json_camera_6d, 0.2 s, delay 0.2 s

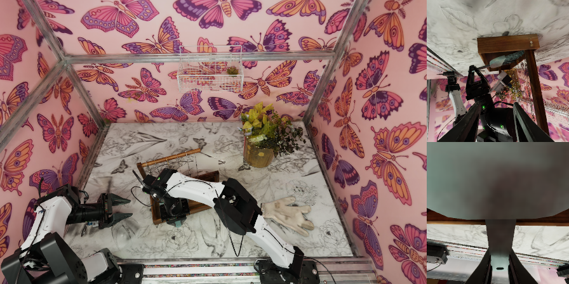R -134 308 820, 5 80 60, 96 -21 20, 21. L -306 236 763, 76 9 64, -34 -79 51, 48. Camera 885, -1 -63 -77
{"right": {"position": [-0.134, 0.308, 0.820], "rotation": [-0.289, -0.565, 0.773, 0.956, -0.214, 0.201], "gripper": 0.021}, "left": {"position": [-0.306, 0.236, 0.763], "rotation": [-0.555, 0.604, 0.572, -0.336, -0.792, 0.510], "gripper": 0.048}}

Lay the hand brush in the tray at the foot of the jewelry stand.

{"right": {"position": [-0.124, 0.309, 0.818], "rotation": [-0.285, -0.540, 0.792, 0.953, -0.248, 0.174], "gripper": 0.000}, "left": {"position": [-0.306, 0.236, 0.764], "rotation": [-0.555, 0.603, 0.573, -0.336, -0.792, 0.510], "gripper": 0.048}}
